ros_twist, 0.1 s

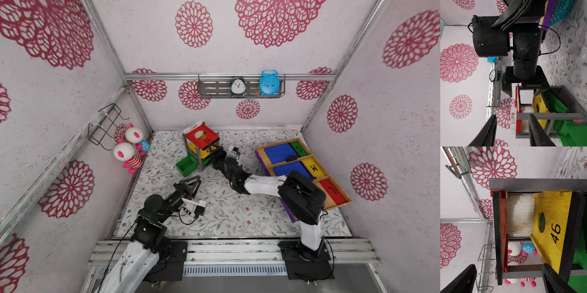R 410 104 203, 83 56 -4, -2 -3 -100, 75. L 224 153 238, 74 -67 0, 0 1 -100, 39. Camera -61 61 800, 64 0 -77, -1 -100 0

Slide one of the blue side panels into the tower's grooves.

right_twist: {linear: {x: -0.057, y: -0.108, z: -0.004}, angular: {x: -0.12, y: 0.05, z: 0.07}}
right_gripper: {position: 0.075}
left_twist: {linear: {x: 0.006, y: -0.144, z: -0.063}, angular: {x: -0.03, y: 0.00, z: -0.16}}
left_gripper: {position: 0.040}
